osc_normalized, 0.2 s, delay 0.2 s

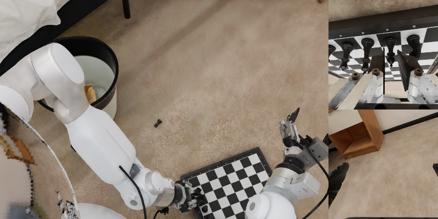R 669 -69 315, 96 23 -16, 16 -92 -37, 101. L 381 24 39, 51 -35 -79, 57 82 0, 16. Camera 122 -76 1142, 32 32 -89, 71 -70 0

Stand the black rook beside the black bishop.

[0.000, 0.000, 0.000, 0.000, 0.000, 0.000, -1.00, -0.034, 0.022, 0.077, 0.000, 0.000, 0.000, 0.66]
